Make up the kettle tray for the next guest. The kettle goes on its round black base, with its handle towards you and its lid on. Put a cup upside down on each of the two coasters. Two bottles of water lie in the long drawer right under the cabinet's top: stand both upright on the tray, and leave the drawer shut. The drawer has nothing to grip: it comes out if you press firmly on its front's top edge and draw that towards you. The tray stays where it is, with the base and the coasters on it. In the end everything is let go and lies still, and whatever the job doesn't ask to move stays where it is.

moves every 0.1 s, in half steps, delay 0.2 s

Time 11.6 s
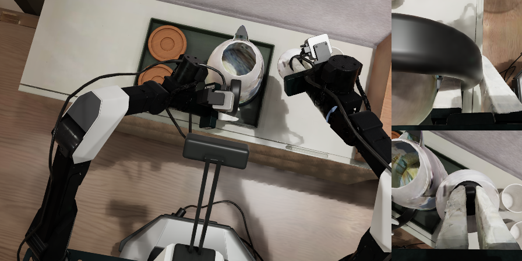C581 R560762329478565573596501528012 L528795303582557488486500401020

L506504501
L505504503
L505502503504500499526
L505500503504500499526
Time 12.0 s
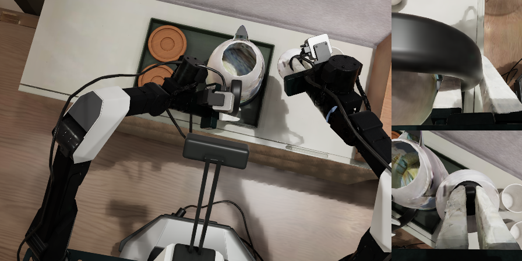C581 R560762329478565573596501528012 L529795303583555488486501401020

L504500499502500500520
L502504498
L502504498
L501504496
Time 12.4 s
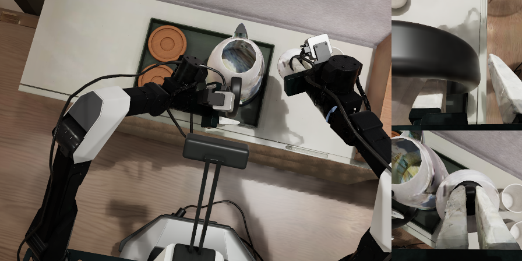C581 R560762329478565573596501528012 L529795304583554490486503401045

hold
hold
hold
hold
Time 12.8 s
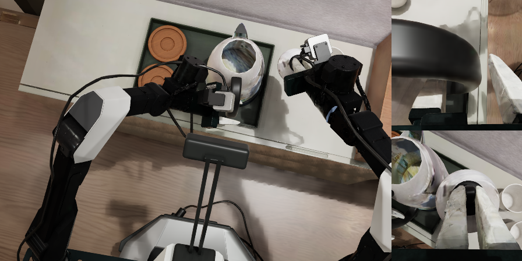C581 R560762329478565573596501528012 L530795304583555490486503401045

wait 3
R490500502 L474484503500498500500
R481502506 L449468508500496500500
R476502505 L443462512500494500500
R455504509 L444466515500484498510
R434508516 L445476509498478498510
R435508513 L456486507500484500506
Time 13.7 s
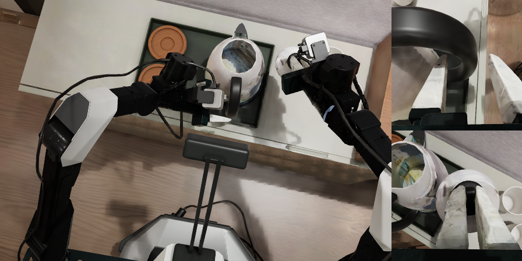C581 R558760330479564574596500527012 L523790306584554493490504401047

R433508514 L465490509500482500513
R427508515 L469494510500476500512
R418504519 L467496507500474500506
R441506510 L476494505500484500500
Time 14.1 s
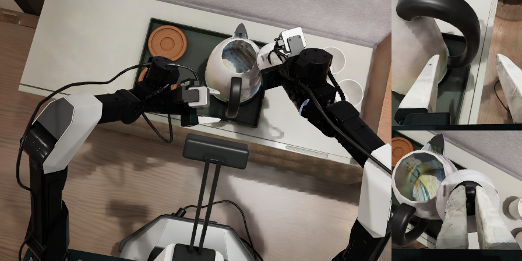C581 R545762334480564574596500527012 L515787307584553506506503400066

R441512510 L473492506500478500512
R433520512 L464492512500466498512
R447510511 L470492502500478498506
R464518503 L472492502500478500512
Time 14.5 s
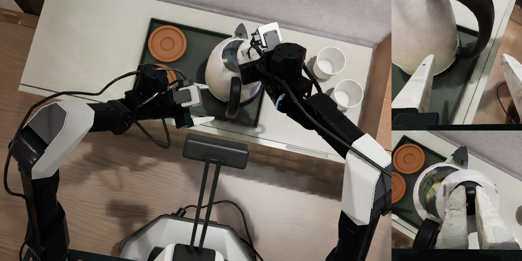C581 R536763336479564574596500527012 L510786309582553520521503402074

R476526501 L463490508500466498512
R484520501 L458486504501462496507
R489518498 L456486505502462498500
R493512497 L458488504500464498500
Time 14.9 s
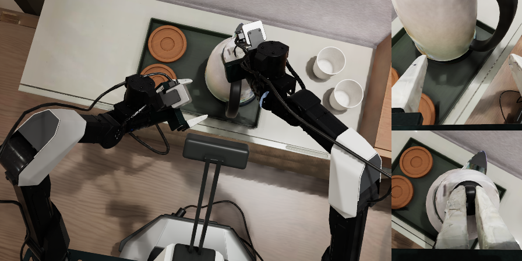C581 R529766338478564574596500528012 L503784312576553538543503410088

R495508497 L458486504500464498500
R498504498 L458486504500462498500
R498504498 L460486504499462496500
L462488504501466496500
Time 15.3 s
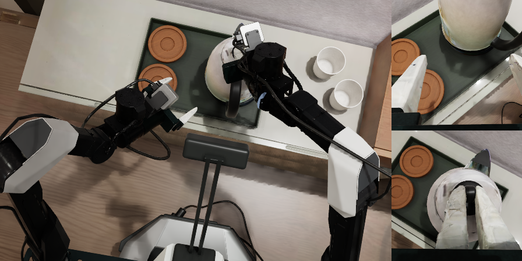C581 R529767338478564573596500528012 L493782314561552560570502428089

L468490502500472498500
L476492501500478498500
L480492502500482498500
L482496502500484498500
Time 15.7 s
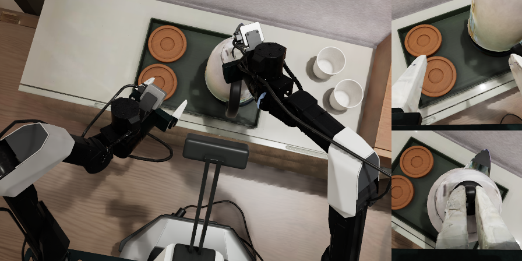C581 R529767338478564573596501528012 L486779316547551573584501445089

L484496501500486498500
L486496501500488500500
L490496500500492500500
L492496500500492498500
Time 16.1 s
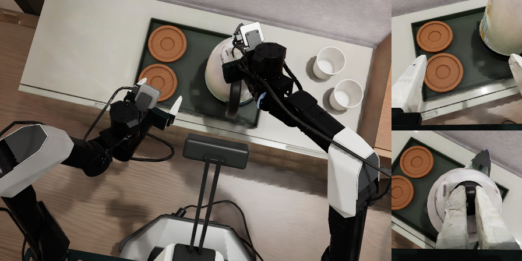C581 R529767338478564574596501528012 L483779316538551577589501455089

L488496500500490498500
L492498500500494500500
hold
hold
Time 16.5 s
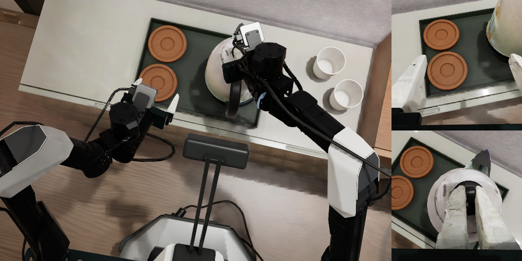C581 R529767338478564574596501528012 L481778316535550579592500460089

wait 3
R500498500500498498529
R500498498500498498529
R507488493500502500522
R513480485500504500505
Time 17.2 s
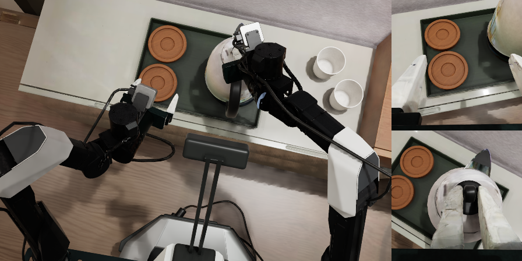C581 R528768338478564573596501528035 L481778316534550579592500460089

R532476475502512500500
R544476467502518500500
R556488462500526500500
R561496461500532500500
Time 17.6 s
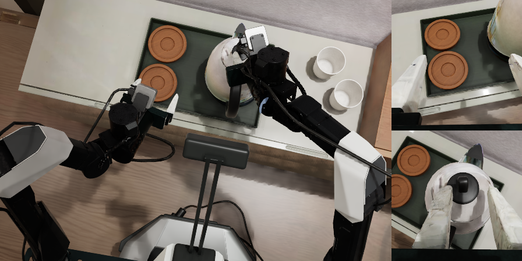C581 R534765333485565575598500520039 L481778316534550579592500460089

R541500471500522500500
R541506473500520500500
R557510470500528500500
R550510474500522498500
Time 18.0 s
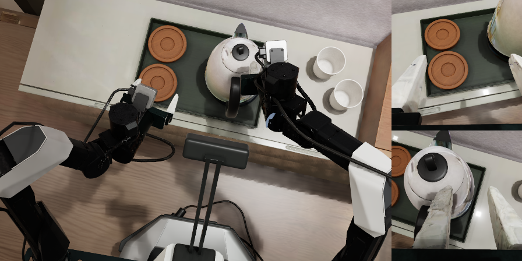C581 R542764328497564576600501503039 L481778316534550579592500460089

R551514481502520498511
R562526481500522500511
R563530481500520498507
R564532485500518498517
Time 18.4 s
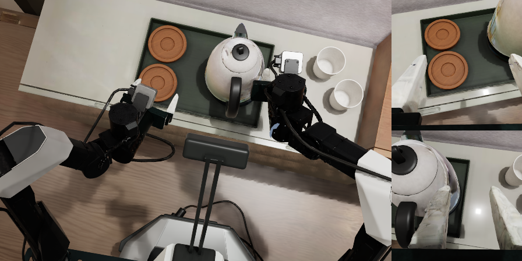C581 R551767323509564576599501488046 L481778316534550579592500460089

R567538486500518498516
R569542486500518498509
R547528490500512498500
R549528492500512498516
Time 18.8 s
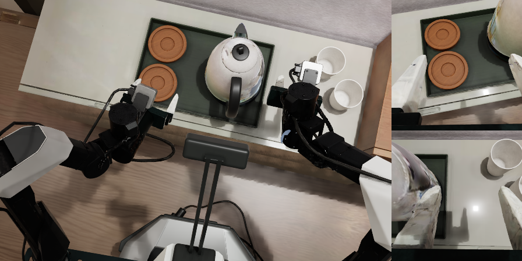C581 R565775319519564574597501474065 L481778316534550579592500460089

R557534490500514500516
R569542486500518498509
R549530490500512498500
R549530490500512498516
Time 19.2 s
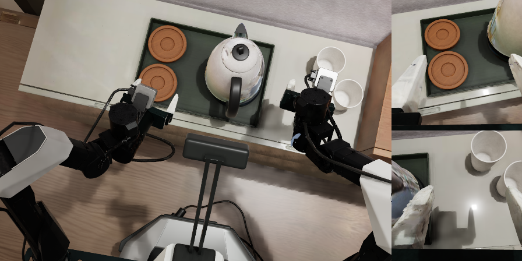C581 R573781318524564572594501467079 L481778316534550579592500460089

R559534490500516500516
R567540486500518498509
R549530490499512496500
R541526492498510498506
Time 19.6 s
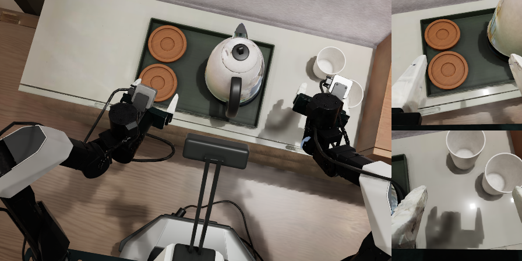C581 R584788315532564570590501457095 L481778316534550579592500460089

R538522494500508500506
R536522495500508498500
R529520494500508498500
R524518495498506498500
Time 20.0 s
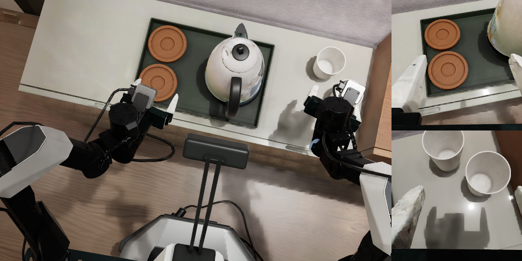C581 R591792314536564568588501452100 L481778316534550579592500460089

R522514496498506498500
R514508499
R512506500
R514508499
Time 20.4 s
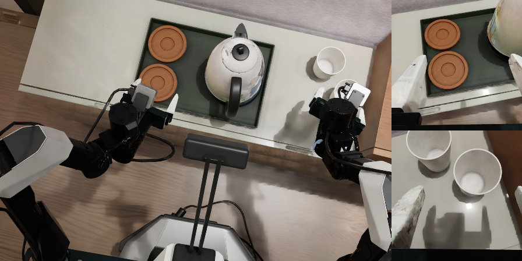C581 R594794313538564566586501450100 L481778316534550579592500460089

R518510496500504500500
R518512496
R514508497
R508504500
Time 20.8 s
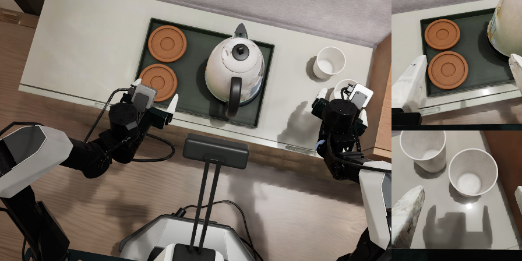C581 R596796313539564566586501448100 L481778316534550579592500460089

R504500501
R504500501
R504500501
R504500501
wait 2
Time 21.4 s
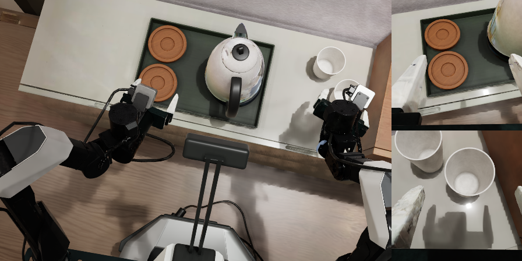C581 R597796312539564566585501448100 L481778316534550579592500460089

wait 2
R511526512
R520550527
R522558526
R524556528500502498495
R525556534500502498495
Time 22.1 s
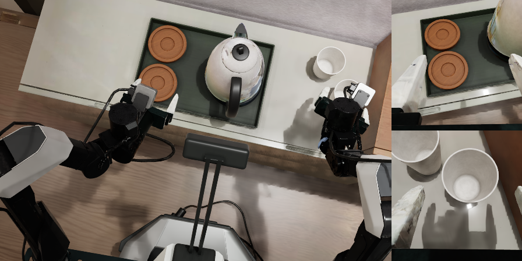C581 R599802315539565566586501448100 L481778316534550579592500460089

R524544530
R517536523
R511518516
R506504511
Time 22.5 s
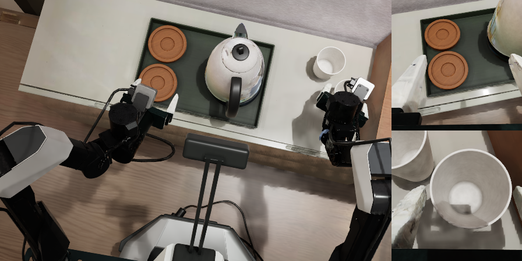C581 R603814321540566564585499448096 L481778316534550579592500460089

R503498505502500500460
R501496504502500500460
R500496502502500500460
R500496502502500500460
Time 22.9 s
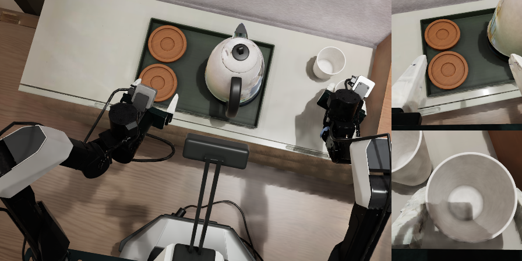C581 R604814322540565565585500447078 L481778316534550579592500460089

R500496502502500500460
R500498502500500500460
R500496500 L502502498497498496500
R500496500 L502502498494496493500
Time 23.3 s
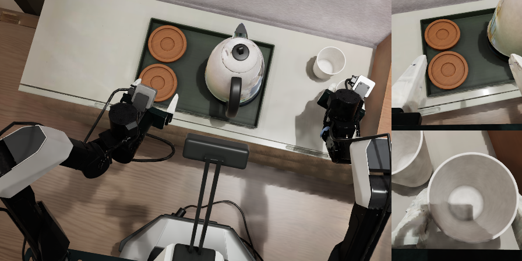C581 R604814322540565565585500447074 L481778316534550579592500460089

R499484496 L500506492487494488500
R496470493500500502490 L502510487480490484500
R490458482502504510490 L503510485478488480500
R484456471502506518490 L505508485475486477500
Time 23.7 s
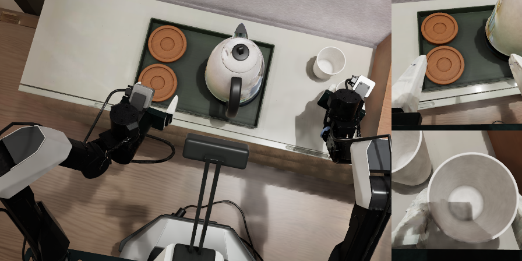C581 R604813322540565564585499448074 L481780315534554577593492464089

R470468455499506527490 L505508485472486475500
R465476448499508533490 L505508485474486475500
R461484441495510538490 L503510485474486475500
R463486438497510537490 L503512485472486475500
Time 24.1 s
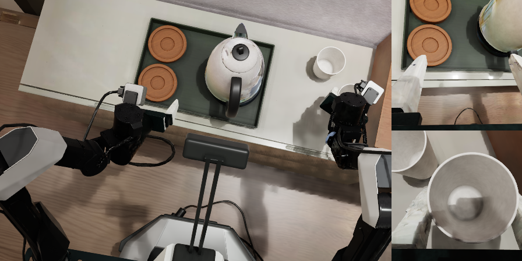C581 R600806314532571563580515442074 L481783311536563569593468480089

R463486438497510537490 L501510485473486477500
R463486436496510540490 L500510488473484477500
R463486438497510537490 L500510488473484477500
R465486438497510537490 L500512488475484477500
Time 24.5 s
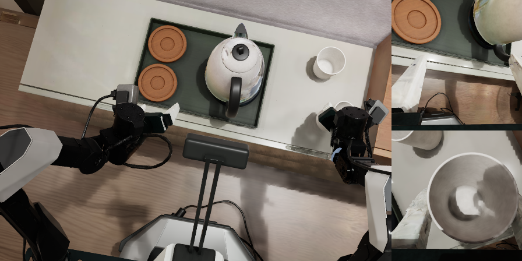C581 R594804304518578559570533436074 L482785307541568561587451496089

R464488436495510538490 L500512488475484477500
R466486435497512537490 L499514486473486477500
R463488440497512537490 L499514484473486477500
R458490443497512537490 L499516484473484477500
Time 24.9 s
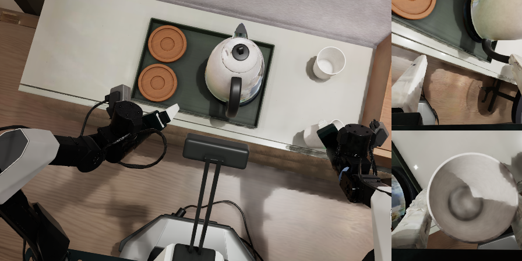C581 R585801290497582557551551430074 L483787304549571551574436518089

R445494460497510535490 L506516478473484479500
R429496474499508533490 L514514477476486480500
R440498486499504525490 L515510483483492485500
R440500494500502520490 L522508479485494487500
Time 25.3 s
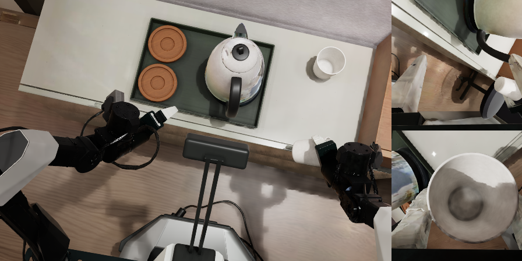C581 R577800282484581556532558425074 L484789300554571545562430536089

R431504500499504523490 L530508476483492485500
R416504501497502525490 L533510471481492486500
R442506497497500515490 L522510479488496490500
R443504499499500516490 L522508479488496490500
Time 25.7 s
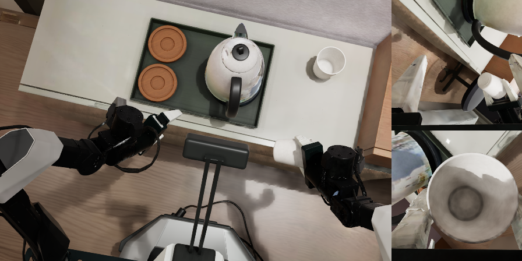C581 R563800282472577558517563424074 L489790296559570540550429550089

R433504501498506521490 L528508476485492487500
R419504502499504525490 L535510470483492485500
R440506498497500517490 L524510477488496490500
R442506497497502515490 L524508477488496490500
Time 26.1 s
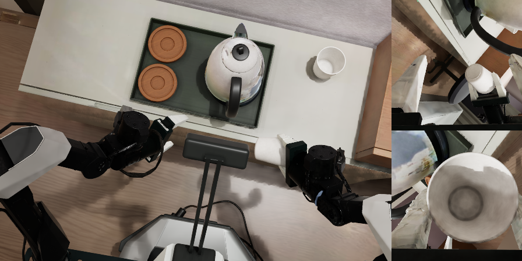C581 R553800283465573559507564424074 L493791293563568538542430558089

R433506501498506521490 L528508476483492485500
R421502502499504525490 L531512471483494485500
R442508496497500515490 L524510477488496490500
R452506495498500513490 L520508480488496492500
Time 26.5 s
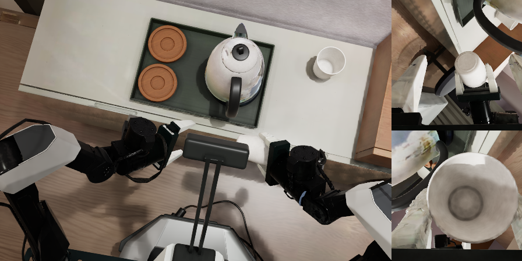C581 R539801284457568560493563423074 L499792288568565534531433568089

R457502499498502513490 L521506481488496492500
R457500501498502513490 L519506484490496492500
R465504499498502511490 L515506485493496493500
R471502500500502508490 L512506487493498495500
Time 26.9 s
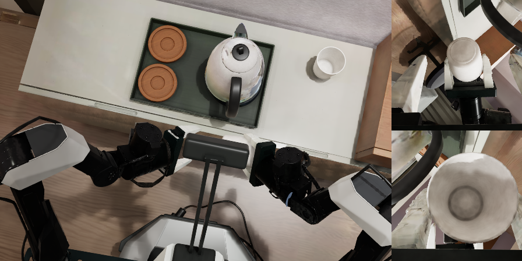C581 R531802284452565559487561422074 L503793285570563532524436573089

R478500500499502506490 L510506490495498497500
R478498500 L511504492495498497500
R480498502501500506490 L510504490495498497500
R480498500502500508490 L509504492495498495500
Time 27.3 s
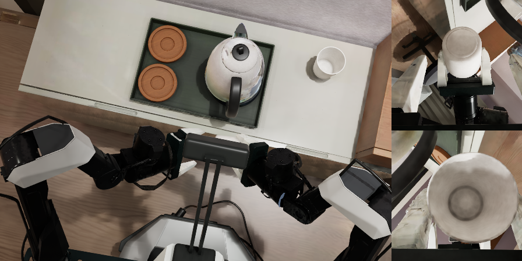C581 R527802284450563559484561422074 L504793283572562531521438575089

R481500498499502506490 L509504492495498495500
R485500497 L507504493
R491498498 L505504493
R496498501 L501502496
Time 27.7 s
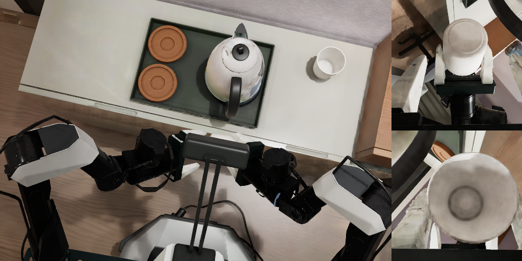C581 R524802284449561560481560422074 L506793282573561531518439577089

R496498501
R496498499
R496498499
R498498500
hold
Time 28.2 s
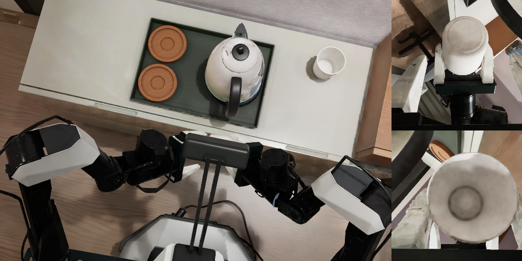C581 R523802284449561560481560422074 L506794282573561531518439577089

hold
L522518508
L542536516
L547544519
L542540524
